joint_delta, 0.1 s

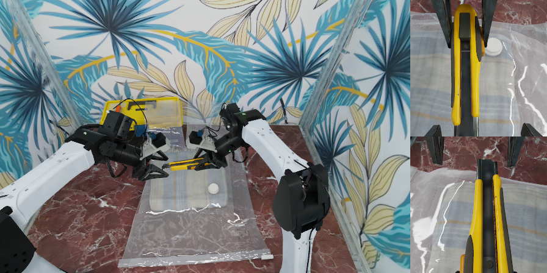R joints 19 114 108 -71 -49 -74, 350 -40 210, -14 76 -63, 98 18 -1, 35. L joints -19 92 82 -49 44 49, 322 63 231, 11 -78 -61, -99 -14 1, 61. Camera -79 -59 798, 68 -1 -73, 0 -100 1

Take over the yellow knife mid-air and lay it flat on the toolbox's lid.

R500500500500500500465 L481509487551467459498
